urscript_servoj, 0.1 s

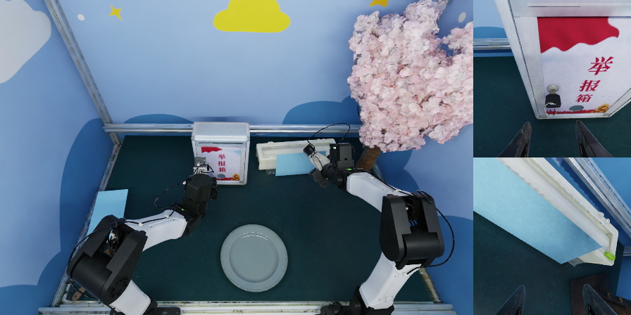R joints 4 102 65 -8 1 -40, 480 -275 115, 71 3 -70, 49 -73 47, 58. L joints -29 91 42 25 -26 -11, 415 153 153, 93 -3 -37, -3 -100 0, 46. Camera -125 56 895, 64 -2 -76, -1 -100 1
servoj([0.0741, 1.7865, 1.1371, -0.1314, 0.0256, -0.6999]) # right
rq_move(96) # right
servoj([-0.5122, 1.5797, 0.7246, 0.4339, -0.4531, -0.1968]) # left
rq_move(128) # left

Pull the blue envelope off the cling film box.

servoj([0.1053, 1.8920, 1.3564, -0.3513, 0.0030, -0.9206]) # right
rq_move(111) # right
servoj([-0.5191, 1.5795, 0.7424, 0.4059, -0.4826, -0.2118]) # left
rq_move(130) # left
